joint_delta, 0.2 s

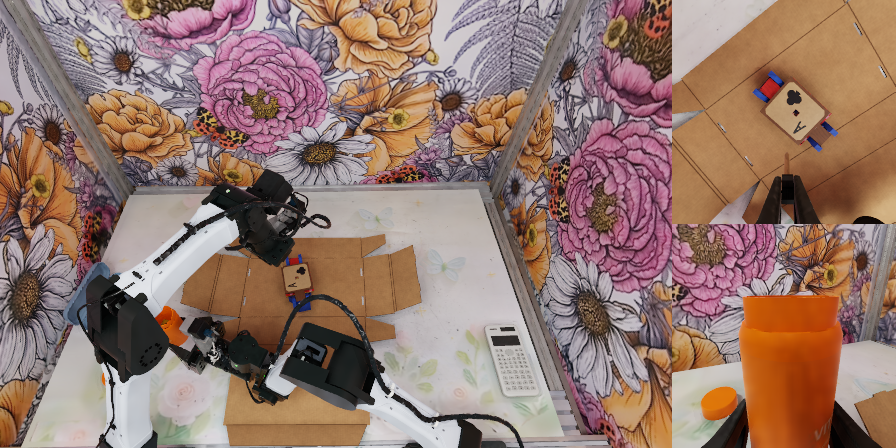R joints 67 145 76 77 0 0, 238 270 108, 38 91 15, 92 -38 1, 53. L joints -33 117 115 -72 1 3, 380 54 179, 23 -16 -96, -59 -81 -1, 7. Camera -119 -69 897, 63 -1 -77, -2 -100 0

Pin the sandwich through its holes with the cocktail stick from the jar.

R499502500499497501459 L485546544522496476495
